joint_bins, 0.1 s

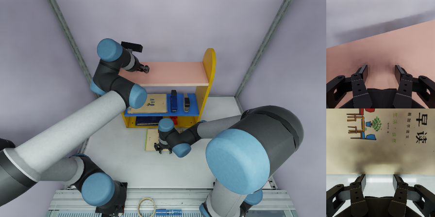R joints -147 -78 136 -146 -88 34, 248 24 18, -5 0 -100, -2 -100 0, 50. L joints -216 -106 112 -138 -79 -12, 519 153 438, 64 -23 -73, -34 -94 0, 50. Camera -133 32 898, 64 1 -77, 0 -100 -1

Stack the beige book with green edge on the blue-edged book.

129 124 128 133 128 129 161 128 128 128 128 128 128 151
